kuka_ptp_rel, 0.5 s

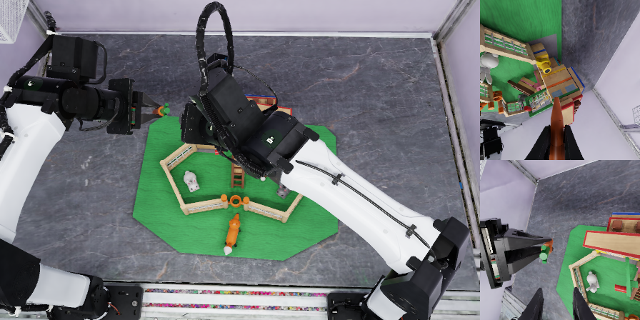R joints 51 101 100 -40 1 48, 318 84 273, 49 58 -65, 20 -80 -57, 29. L joints -7 91 85 -55 31 -95, 366 167 216, 33 -57 -75, 90 -4 42, 14. Camera -1 -28 863, 38 3 -93, 3 -100 -2

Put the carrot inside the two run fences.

R: PTP_REL {A1 -0.16, A2 1.99, A3 0.76, A4 0.63, A5 -0.40, A6 -0.08}
R: GRIP(30.5)
L: PTP_REL {A1 0.00, A2 0.00, A3 0.00, A4 -0.05, A5 0.00, A6 0.00}
L: GRIP(0.0)
